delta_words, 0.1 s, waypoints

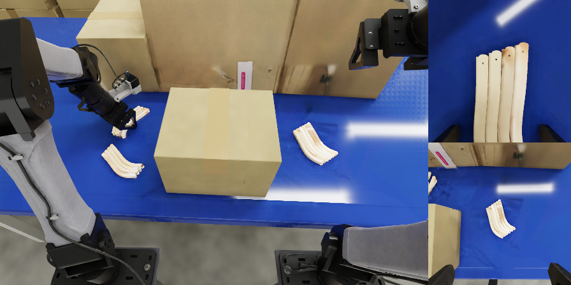R 284 243 348, 2 87 49, 100 0 -4, 92. L -278 541 488, 21 94 26, 80 -1 -60, 77. Camera 556, -1 80 59, 100 1 0

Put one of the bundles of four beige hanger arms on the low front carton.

L right 1 near 1 tipaway 0 close 40
